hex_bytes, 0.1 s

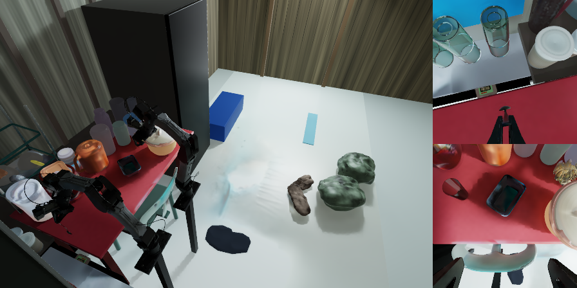R -413 851 1001, -47 86 20, 38 -1 93, 92. L -751 1012 595, -33 80 -50, -83 0 56, 8. Camera 1176, 0 66 75, 100 0 0

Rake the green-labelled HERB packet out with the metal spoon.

8008008008008008000007EA7F17F4800800800F70
